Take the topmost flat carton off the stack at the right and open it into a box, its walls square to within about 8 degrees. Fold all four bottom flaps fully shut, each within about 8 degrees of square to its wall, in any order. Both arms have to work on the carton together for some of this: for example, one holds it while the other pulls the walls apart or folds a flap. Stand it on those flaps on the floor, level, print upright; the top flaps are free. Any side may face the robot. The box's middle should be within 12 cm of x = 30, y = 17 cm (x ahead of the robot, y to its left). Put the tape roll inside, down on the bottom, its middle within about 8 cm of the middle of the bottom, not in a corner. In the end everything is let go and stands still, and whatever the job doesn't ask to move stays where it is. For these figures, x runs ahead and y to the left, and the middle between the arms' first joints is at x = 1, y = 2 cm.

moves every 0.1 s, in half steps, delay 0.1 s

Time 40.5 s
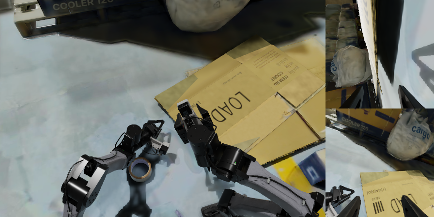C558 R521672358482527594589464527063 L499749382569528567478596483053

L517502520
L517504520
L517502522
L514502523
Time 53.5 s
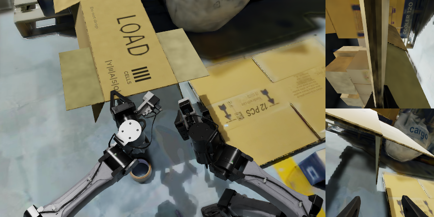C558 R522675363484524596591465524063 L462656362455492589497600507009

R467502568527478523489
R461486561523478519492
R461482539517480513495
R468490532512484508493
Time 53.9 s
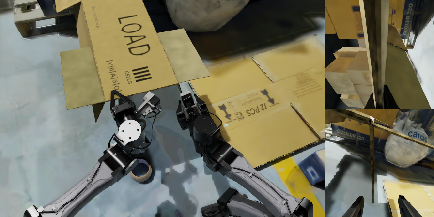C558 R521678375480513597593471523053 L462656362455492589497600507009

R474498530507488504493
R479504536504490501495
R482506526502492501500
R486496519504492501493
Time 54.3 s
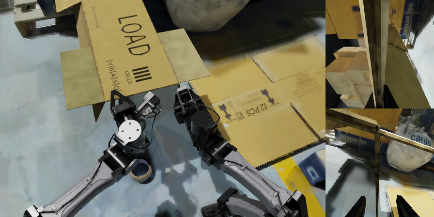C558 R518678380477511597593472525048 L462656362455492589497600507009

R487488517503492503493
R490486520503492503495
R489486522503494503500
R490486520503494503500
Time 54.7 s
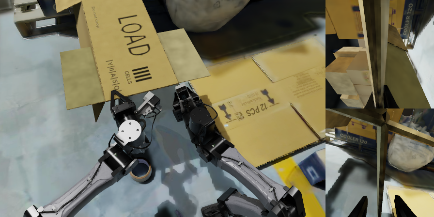C558 R517679383477511597592472526042 L462656362455492589497600507009

R488488519503494503500
R491488516503494503500
R493488510505494504500
R494486505505494504500
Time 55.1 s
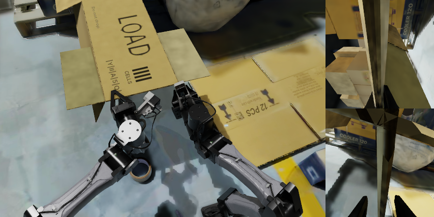C558 R516679385477511597592472526042 L462656362455492589497600507009

R494486505503494503460
R495490503504494501460
R495490503504494501481
R497492503
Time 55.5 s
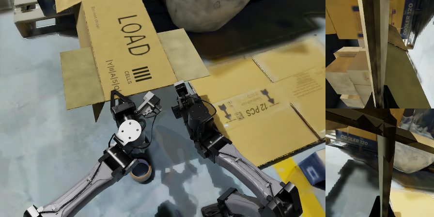C558 R516678385475510596592472527004 L462656362455492589497600507009

R499492504
R499492502
R499492502
R501492502
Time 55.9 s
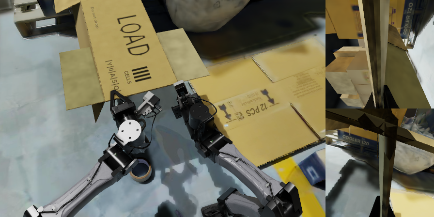C558 R515678385474510596592472528004 L462656362455492589497600507009

R501492502
R502492501
R502492501
R502492501
R502492501
R502494501
R502494501
R502494501
R502494501
R500494500
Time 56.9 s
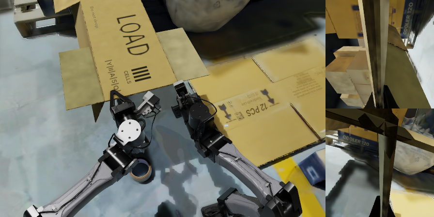C558 R515678386473510596592472528004 L462656362455492589497600507009

R500494500
R500496500
R500496500
R500496500
R500496500
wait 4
R506486500503500488498 L498522499504502487492
R513474500507500475498 L496542499509504471492
R518464501511500462498 L499560498510504459492
R521468500511500455498 L502574499512506453492
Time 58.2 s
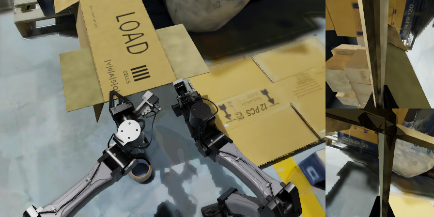C558 R515674386473506596590466527004 L461657362455492589505599511009

R523476499508502450498 L510582503510506453492
R526480497505502447498 L513588506508506452492
R526478495505504447498 L521586506508506452493
R525474493506504445498 L527586508508504450493
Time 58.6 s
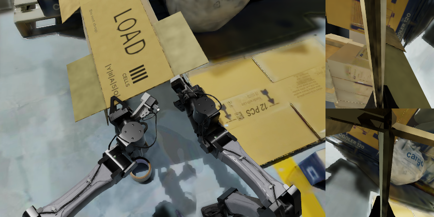C558 R517666387474503596581447524004 L462664362455497589529594518008

R523472492507504448498 L535586508508504450493
R521472492508502446498 L541590508508502450493
R521472494506504445498 L550592513508500450493
R519474493506504445498 L558596515508498450493
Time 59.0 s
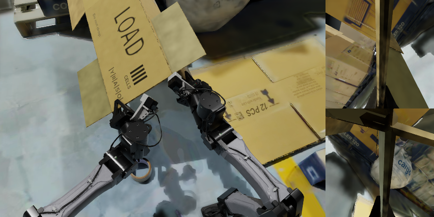C558 R519657386475500597568428518004 L465669362459501591552583522008

R518476495504504445498 L563594519508498452493
R514476496506504445498 L565586521507498454493
R507472496506504445498 L565578521507496456493
R504470495508502446498 L567572520507496456493
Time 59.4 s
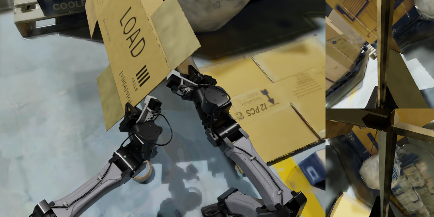C558 R521648386477499597547412510004 L474676365464506593576560526008

R500468494508502446498 L570566519506496458493
R498470493506502445497 L572564517506496460493
R494470492506502445497 L573558520506496460493
R492470491506502443497 L574554518504494459493
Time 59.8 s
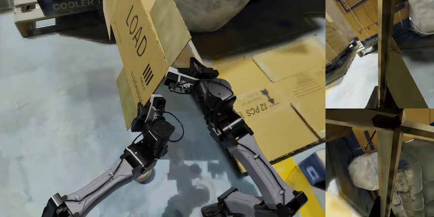C558 R522638386478497598527404503004 L484678368468509594589536527007

R490468491508502444497 L576548516503494461493
R487468488508502444497 L573544515505494462493
R481468488509502442497 L569538514504492466493
R477466487509502442497 L569532514503492468493
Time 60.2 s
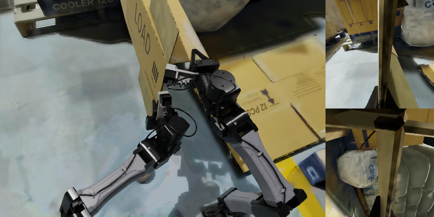C558 R521629385479495598505400496004 L496678371473511596596508526008

R482486490506500458497 L524534503495490494509
R487510494501500475497 L479542487489490524500
R490528497497500489497 L444548479481488549514
R490528497496498499497 L424536473480486559500
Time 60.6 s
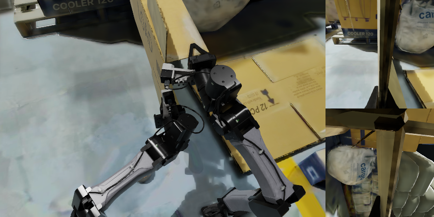C558 R520626384479495598491401493004 L500677372476512596597496525010

R493514494502498509497 L418526476478486567505
R500484487510498522497 L420552482472484579500
R506450479520498531497 L421578491465482590504
R509438478523498536497 L414562493468482588506
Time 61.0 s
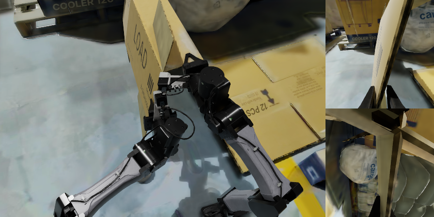C558 R518638387479507598482402504005 L492671366475510596597507524020

R510428474526498539497 L417548490469482585512
R512422472526498539497 L420540489472482581509
R513420470527498537497 L423538492472480579513
R513420469526498533497 L427540493471480577509
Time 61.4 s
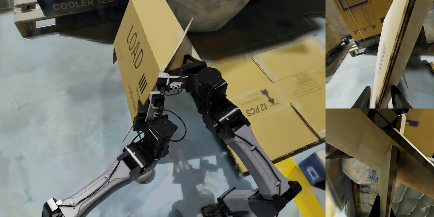C558 R517639388479506598486401504005 L483668363473508596592531524036

R514426467524498530497 L437552496470480574513
R514430467523498530497 L447570497468480574509
R514434467521496529497 L454584499464480573513
R513434469519496527497 L460590501464480573509
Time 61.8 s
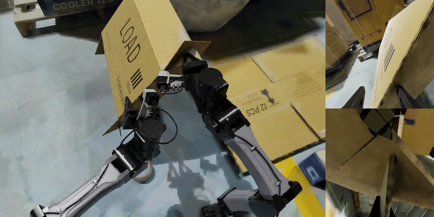C558 R517638387480504598489401502004 L477660361471504596588541525053

R510434472520496525497 L462594501463480570511
R507438475520496523497 L465600500463478570507
R506440479523496521497 L468606501461478570506
R505444483523498519497 L472614502461476568500
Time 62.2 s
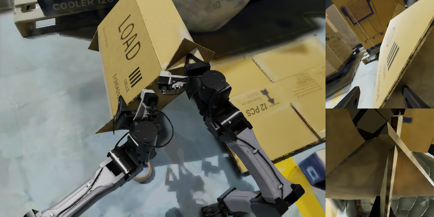C558 R518637386480502598492400500004 L475657359471502596585546525064

R503446488526498518497 L472620504459476567500
R502448492526498516497 L472622502459474567500
R504446495526498516497 L475622499460474565500
R503448497527498514497 L479618492460476563500
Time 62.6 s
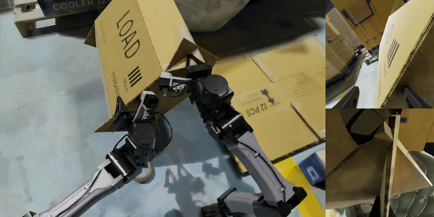C558 R519636384479497598496400496004 L474657357470501595583550525066

R501452498526498512497 L484616489462478560500
R498458501524498511497 L489614486462480558500
R496466507521498508497 L493612488462482558500
R493476510517500505497 L498612487462484558500
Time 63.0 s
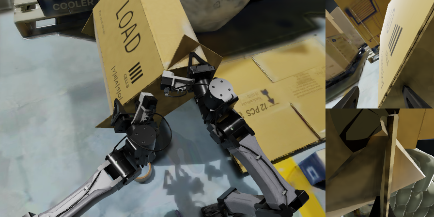C558 R520631382480487597502401487004 L473657355466501594580553528066

R490482512516500503497 L498612487463484556500
R490488512515500500497 L498612487463484556500
R492488512513500500497 L497612491463484554500
R493488510511500497497 L495610496465486554500
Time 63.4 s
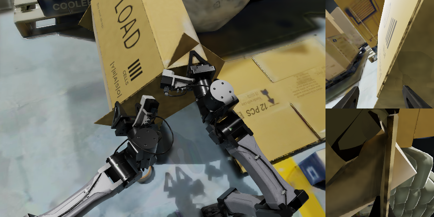C558 R520630382480484597504401485004 L473658353466502594580554528066

R493486508511500497497 L494608500466486552500
R493486508511500497497 L494606500466486552500
R495488509509500498497 L496604501466486552500
R495488509508500500497 L496604501466486552500
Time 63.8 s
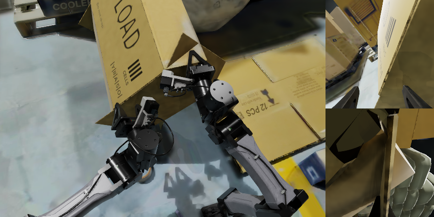C558 R520630382479483596502401483004 L473659353466503594579555527066

R496486507507500504497 L497598503469488549500
R496486507507500504497 L499582504473490542500
R498486506507500506497 L503562505478494533500
R499484504507500506497 L503542503484496525500
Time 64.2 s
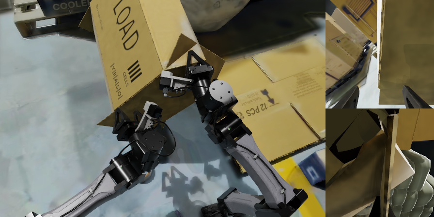C558 R519631383478483596501401483004 L472667353461506592570567526066

R502480501508500507497 L500522500490498514500
R505476497510500509497 L498510499496498507500
R507474496510500509497
R507474496510502509497
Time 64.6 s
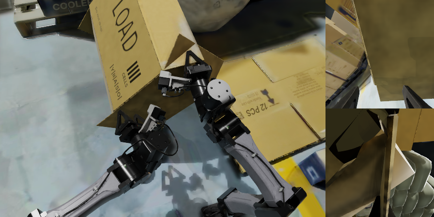C558 R518632384478484596500401484004 L472672353459507591563574523066

R507474496510502509497
R507474496510502509497
R506474495510502509497
R506474495510502509497
R507474496510502509497
R506474495510502509497
R506474495510502509497
R506474495510502509497
R506474495510500509497
R506474495510500509497
R506472495510500509497
R506472495510500509497
R504472495510500509497
R504472495510500509497 L507524506506506500492
R504472495510500509497 L515552513511512499492
R506472495510500509497 L520570516515516498484
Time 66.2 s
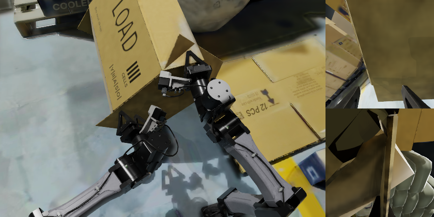C558 R518632384478484596500401484004 L473676353459507591561576522061

R506472495510500507497 L523550519524520490488
R506472495510500507497 L527534523530522484483
R506472495510500507497 L532536524529524486488
R506472495510500507497 L534546527529524488482
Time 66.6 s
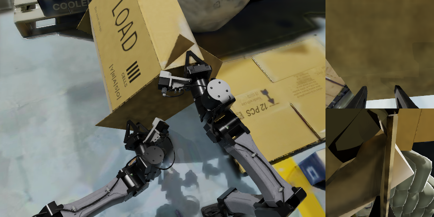C558 R518632384478484596500401484004 L476692355465502594560577521039

R506472495510500507497 L531548528528524490488
R506472495510500507497 L527546529528524490483
R506472495510502507497 L523544528531524488488
R506472495510502507497 L519538528531524488487
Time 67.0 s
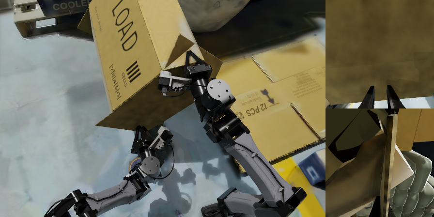C558 R518632384478484596500401484004 L481708358475494597562575521014

R506472493510500507497 L519536528530524490492
R504472495510500507497 L511512539529526492492
R504472495510500507497 L505492547531526493500
R504472495510500507497 L496470557531526495500
